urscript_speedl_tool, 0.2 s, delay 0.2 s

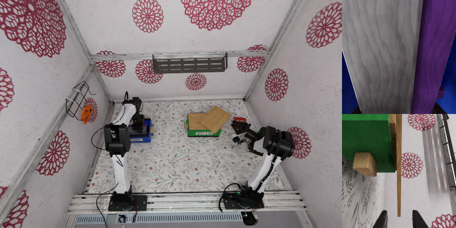R 400 790 555, -69 0 72, 0 -100 1, 30. L -234 817 550, 4 100 2, -1 -2 100, 63. Camera 888, -2 77 64, 100 3 0

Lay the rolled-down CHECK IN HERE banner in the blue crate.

speedl(in_tool([0.000, 0.000, 0.000, 0.00, 0.00, 0.00]), a=5) # right
rq_move(171) # right
speedl(in_tool([0.000, 0.000, 0.026, 0.00, 0.00, 0.00]), a=5) # left
rq_move(193) # left
